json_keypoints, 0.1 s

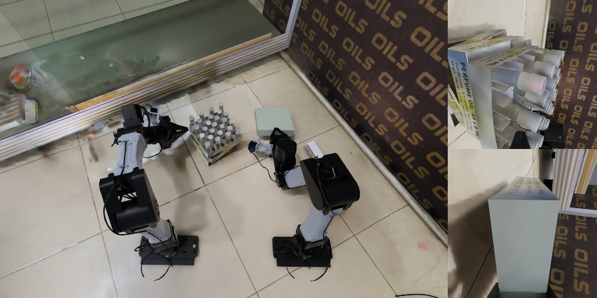R 424 -164 79, 95 -1 -31, 31 2 95, 33. L 369 185 184, 47 -77 -43, 25 -36 90, 0. Camera -112 46 927, 48 0 -88, 1 -100 1
{"right": {"points": [309.7, -162.7, 116.1, 415.6, -164.1, 53.8, 432.1, -163.2, 104.6]}, "left": {"points": [312.6, 277.4, 236.0, 371.3, 181.5, 192.8, 366.3, 188.6, 174.8]}}

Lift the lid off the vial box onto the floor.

{"right": {"points": [309.2, -165.7, 109.5, 414.0, -165.7, 45.8, 430.8, -165.1, 93.3]}, "left": {"points": [312.8, 277.5, 235.8, 371.7, 181.6, 192.8, 366.6, 188.8, 174.4]}}
